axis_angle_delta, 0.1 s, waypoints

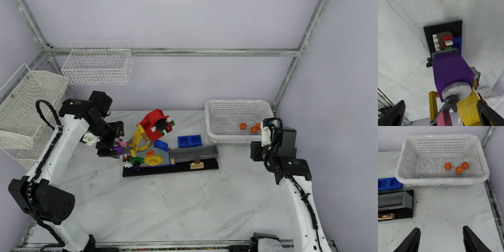R 326 -326 248, 75 0 -66, 0 -100 0, 53. L 337 210 241, 16 -22 -96, 98 -5 17, 89. Camera -120 -41 891, 65 -2 -76, -2 -100 1

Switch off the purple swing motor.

right position: 0.0 0.0 0.0; rotation: 0.27 0.83 0.48 0.2; gripper: 5.4
left position: 0.1 0.5 0.1; rotation: 0.91 -0.36 0.18 3.0; gripper: 9.0
